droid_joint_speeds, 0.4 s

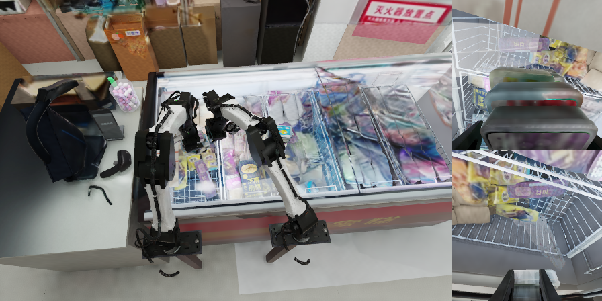R joints 29 147 126 -62 -20 104, 427 70 6, -6 35 -94, -96 -27 -3, 26. L joints -11 116 88 -58 4 -117, 388 140 58, 6 -9 -99, 96 27 3, 91. Camera -165 35 956, 49 -3 -87, -8 -100 -2

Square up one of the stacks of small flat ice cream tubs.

[0.00, 0.00, 0.00, 0.00, 0.00, 0.00, 0.72, 0.01, 0.04, -0.05, 0.10, 0.00, 0.01, 0.02]
